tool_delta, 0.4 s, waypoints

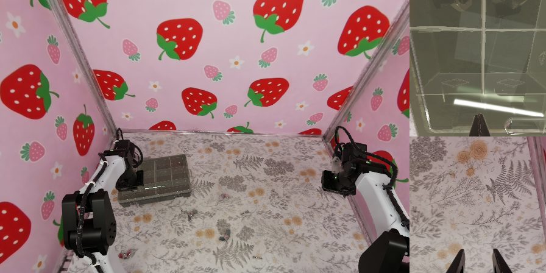R 460 729 398, 9 95 31, 96 0 -28, 31. L -287 807 434, -3 100 9, 99 1 17, 1. Camera 890, 0 75 67, 100 0 0

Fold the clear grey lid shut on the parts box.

R500500500500500500501 L491504511497496499501
